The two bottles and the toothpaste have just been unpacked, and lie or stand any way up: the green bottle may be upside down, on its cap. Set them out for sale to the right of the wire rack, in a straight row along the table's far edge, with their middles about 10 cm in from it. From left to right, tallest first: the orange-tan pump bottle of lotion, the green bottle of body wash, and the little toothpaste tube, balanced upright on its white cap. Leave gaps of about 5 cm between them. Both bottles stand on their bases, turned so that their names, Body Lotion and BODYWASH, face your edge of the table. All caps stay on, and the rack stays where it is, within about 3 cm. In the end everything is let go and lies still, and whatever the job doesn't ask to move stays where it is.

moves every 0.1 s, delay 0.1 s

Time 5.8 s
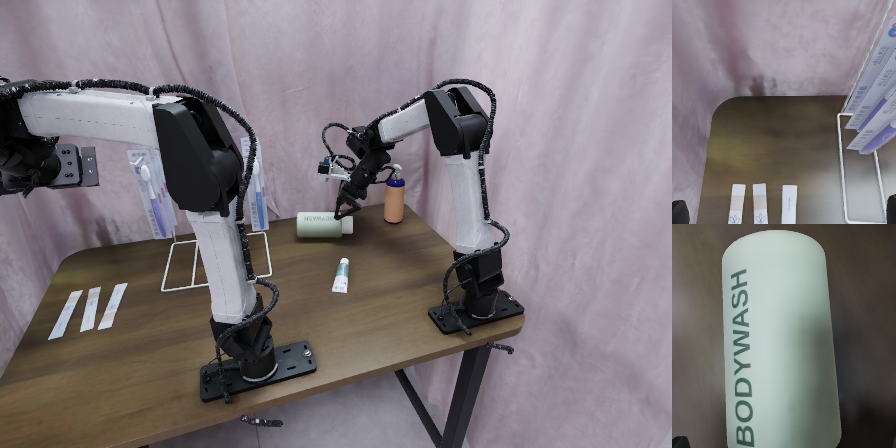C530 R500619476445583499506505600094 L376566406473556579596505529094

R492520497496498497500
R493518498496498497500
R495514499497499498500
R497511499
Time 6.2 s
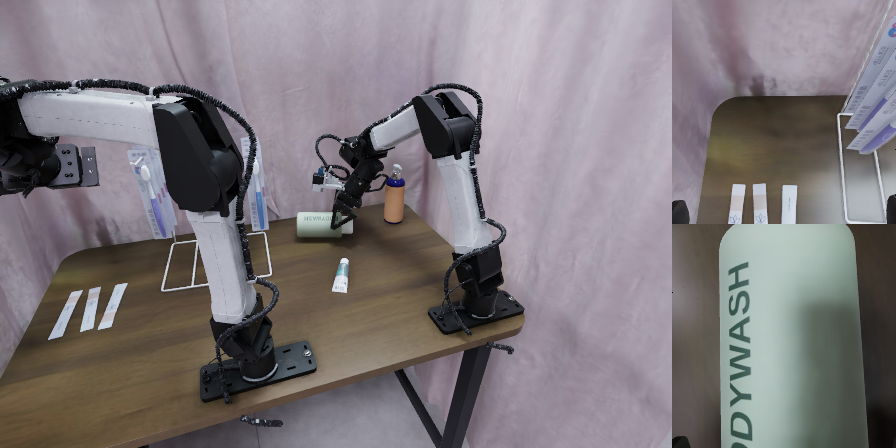C530 R497626475447585494503509600094 L376566406473556579596505529094

R498509498498499498500
R498510498498499498500
R498510498497499498500
R499510498497500498500
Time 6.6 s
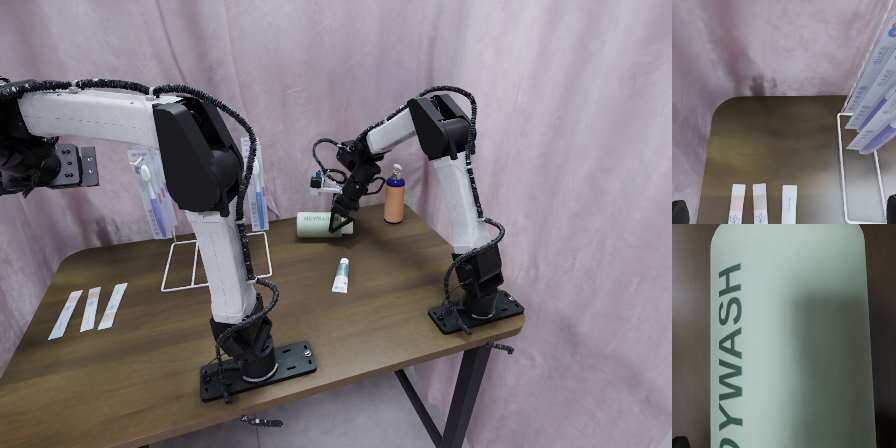C530 R496629475448585492502511599094 L376566406473556579596505529094

R499509498498500498500
R499508497
R499506498
R500505499
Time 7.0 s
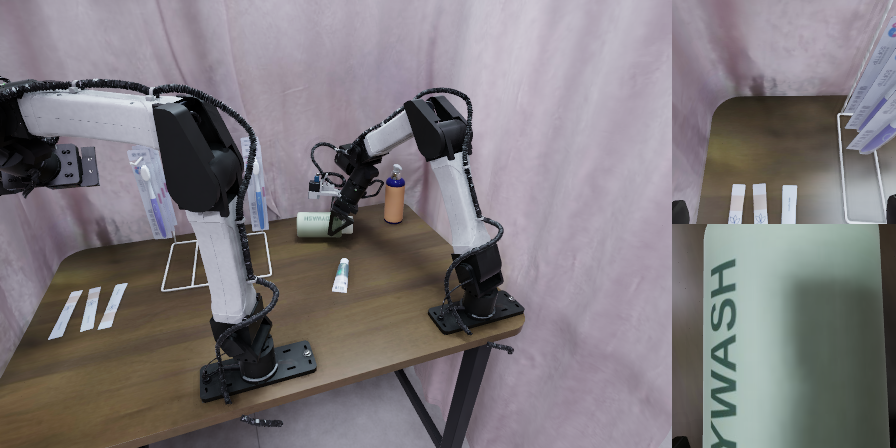C530 R495631474449585491501512599094 L376566406473556579596505529094

R502504499
R502504499
R502504499
R502504499
R502504499
R502504499
R502502499
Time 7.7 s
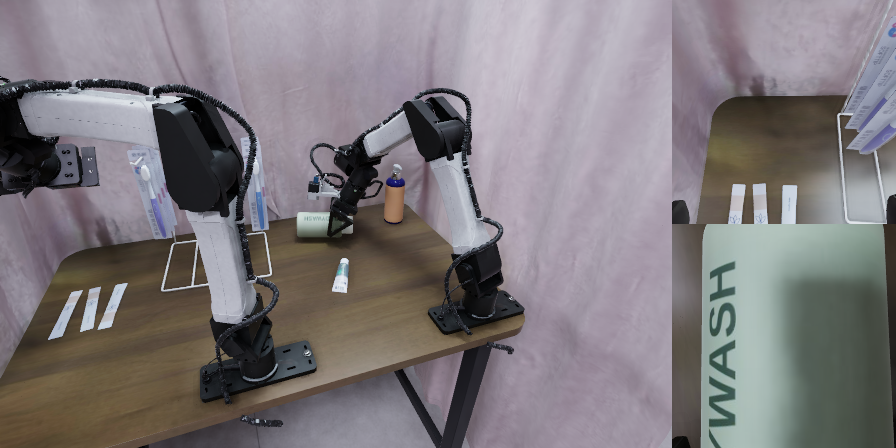C530 R495631474449585490501512599094 L376566406473556579596505529094

R502501499
R502501500
R502501499
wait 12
R501501500499499499460
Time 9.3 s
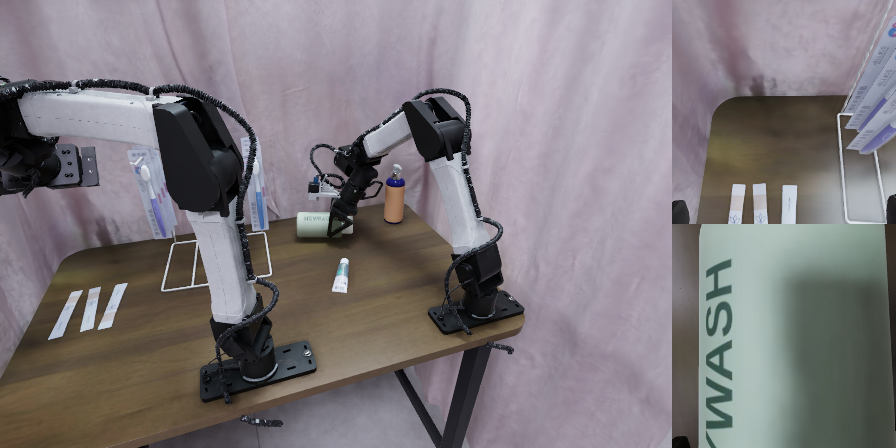C530 R495632474449585490502512599094 L376566406473556579596505529094

R501501500499499499460
R500500501500500500460
R500500501500500500460
R500500500500500500460
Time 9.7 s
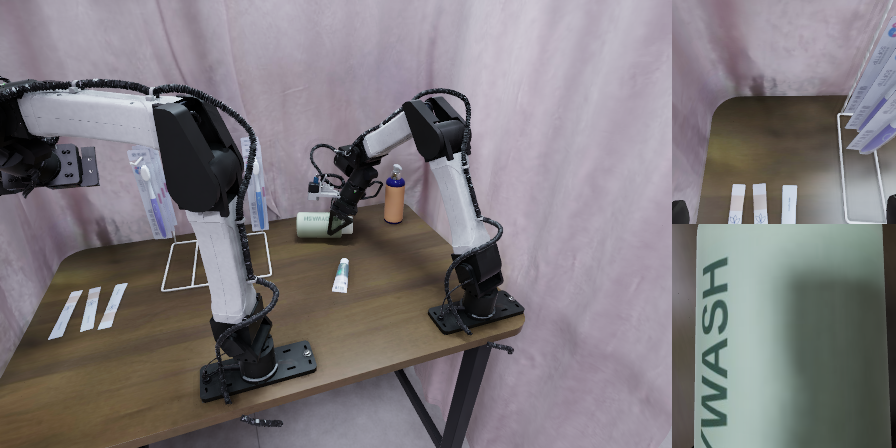C530 R495632474449586490502512599070 L376566406473556579596505529094

R500500500500499500460
R498491501
R497481502500499502490
R494466502501499504490
R491452503502498506490
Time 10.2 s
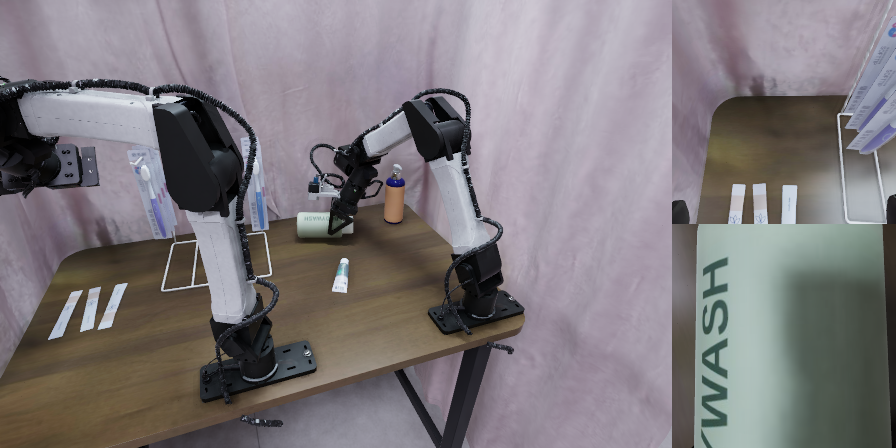C530 R495631474451586489502514599070 L376566406473556579596505529094

R490446507507494504490
R491443510513490501490
R494450510517486496490
R499460508518484492490
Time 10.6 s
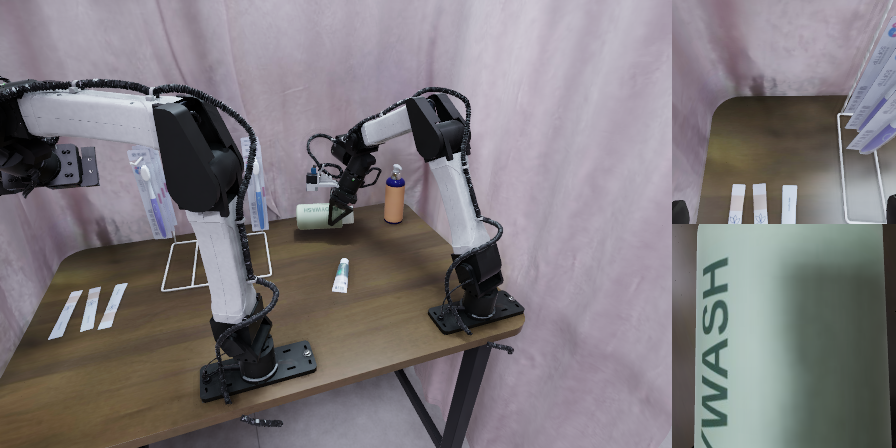C530 R495623476455589491500510599070 L376566406473556579596505529094

R503468507518483490490
R506473509518483488490
R507476511519483487490
R507477513519483486490
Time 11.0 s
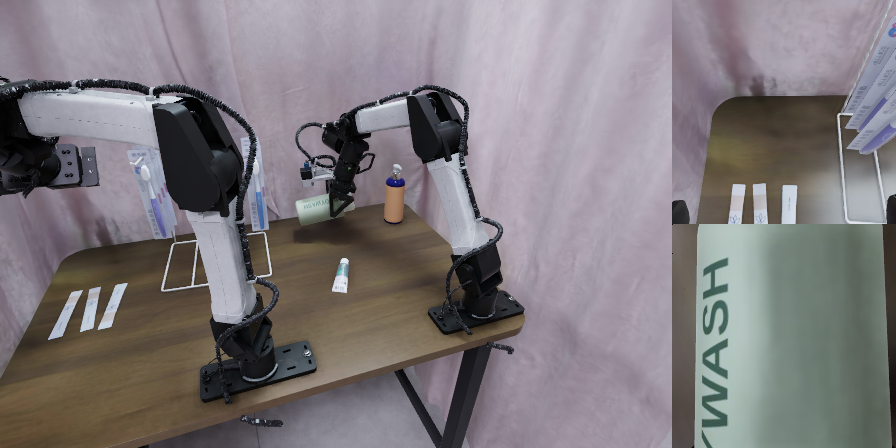C530 R496617477468595498485497599070 L376566406473556579596505529094

R506478514519483486490
R506478515519483485490
R507477516520483485490
R508476517520483484490
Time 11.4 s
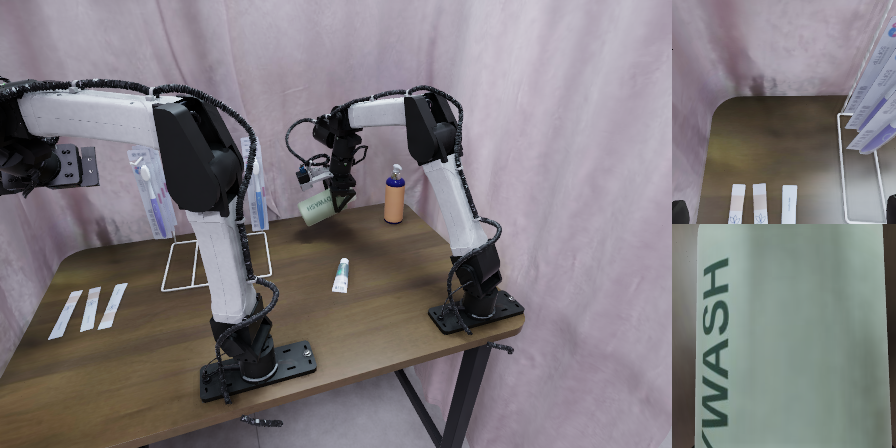C530 R497614479483598509468486594070 L376566406473556579596505529094

R508475518520484484490
R507474519521484484490
R507474519521484484490
R507474520521485483490
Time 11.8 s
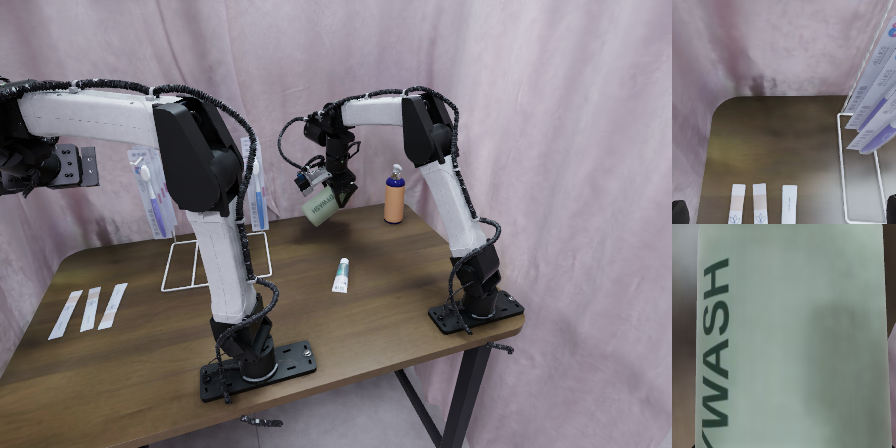C530 R498612481497598521451480585070 L376566406473556579596505529094

R507472521522485483490
R507470522523485482490
R506469523523486482490
R506469523523486481490
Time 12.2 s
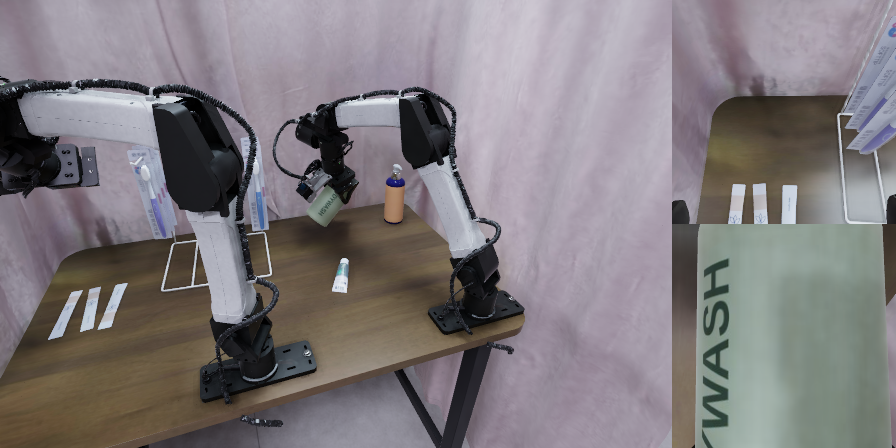C530 R500610483509593535435479573070 L376566406473556579596505529094

R506469523524487481490
R505469523525487481490
R504470523526488481490
R504469521525489481490
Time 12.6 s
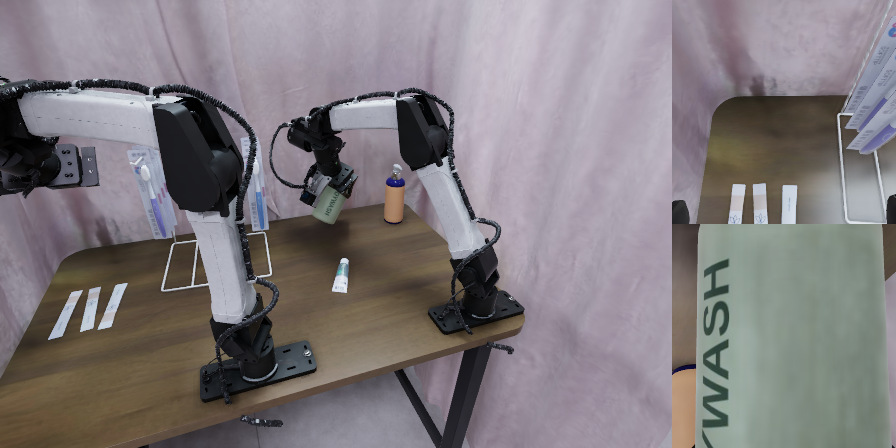C530 R500608485519585549421484560070 L376566406473556579596505529094

R504465521526490483490
R503462521526491484490
R503461520525492485490
R503457519525493487490
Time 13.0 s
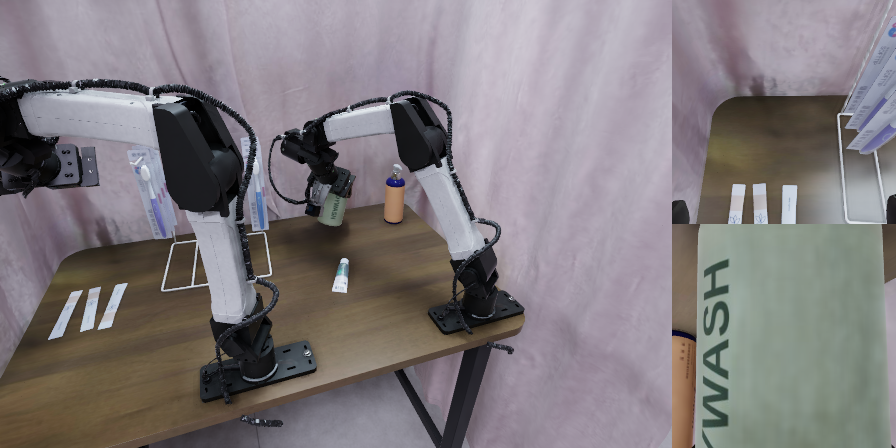C530 R500609487526575561412492547070 L376566406473556579596505529094

R503455518525494488490
R503455516524495489490
R503454515524496491490
R503453515524497492490
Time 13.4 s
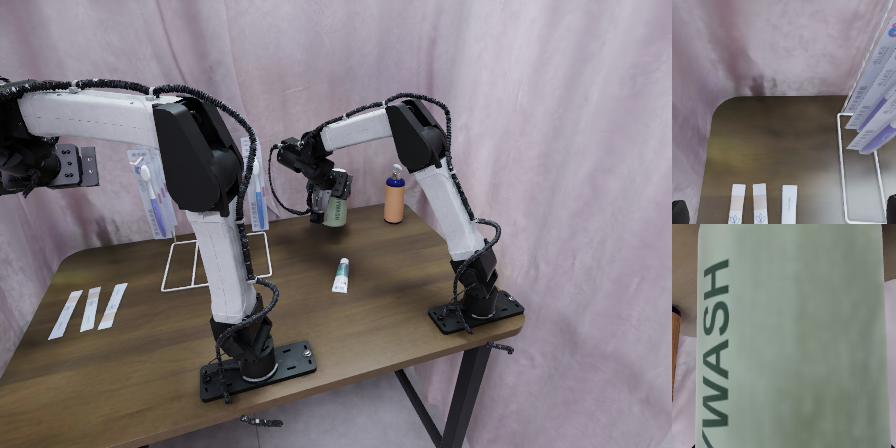C530 R500610488529566569408500538070 L376566406473556579596505529094

R504457513522499495490
R504457512520500497490
R504458512519501499490
R505458511518502500490
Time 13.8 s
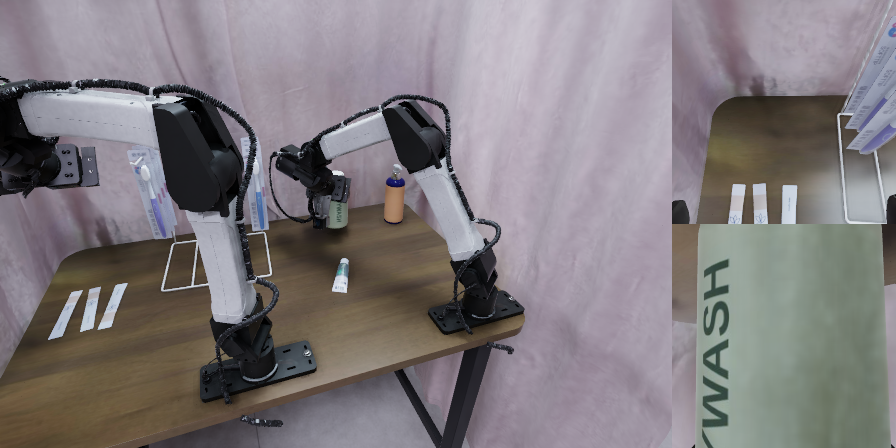C530 R499612489530560574406505534070 L376566406473556579596505529094

R505460510517502501490
R505461509517502501490
R505462509516503501490
R504458509516503501490
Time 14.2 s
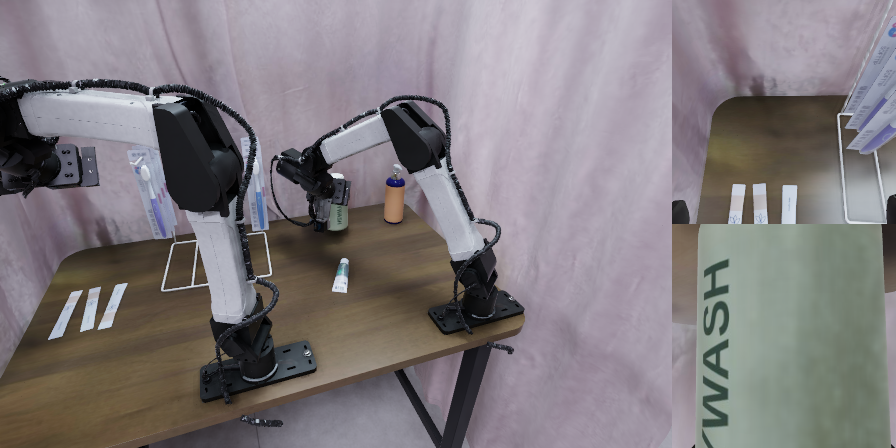C530 R499614489529559575406505533070 L376566406473556579596505529094

R504456510516503501490
R504456510516503501490
R504456509516503501490
R505456509516503501490
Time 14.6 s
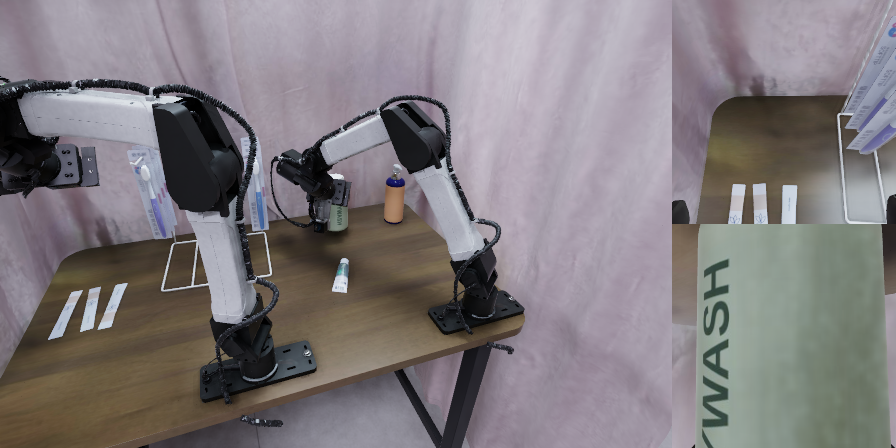C530 R499614489529558576406505533071 L376566406473556579596505529094

R505456509515503501490
R505457509515503501490
R505457509515503501490
R505457509515503501490
R506458509515503501490
R506459509515502500490
R507460509515502500490
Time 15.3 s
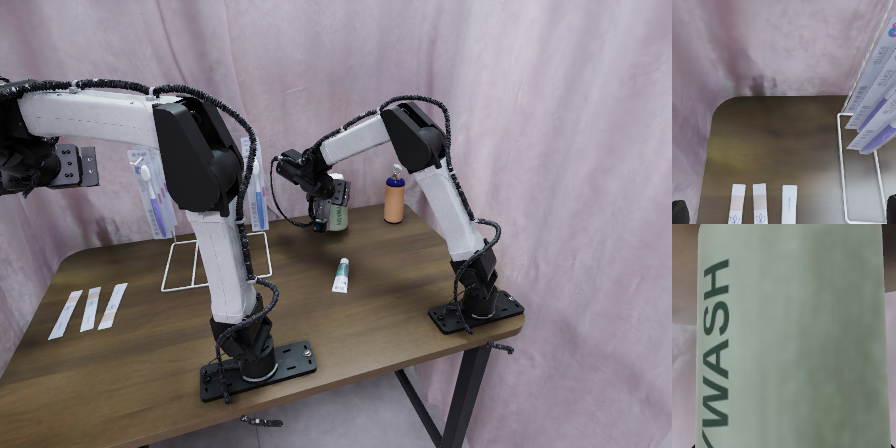C530 R499614489529558576406504533071 L376566406473556579596505529094

R507460508515502500490
R500500500500500500490
hold
hold
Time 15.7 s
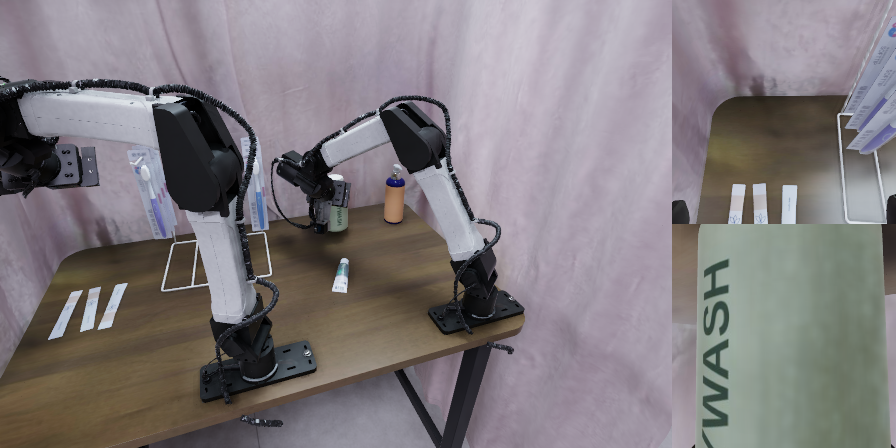C530 R499615490529557577405505532071 L376566406473556579596505529094

R499497501
R499497501501500501525
R499497501501500500525
R499497501501500500522
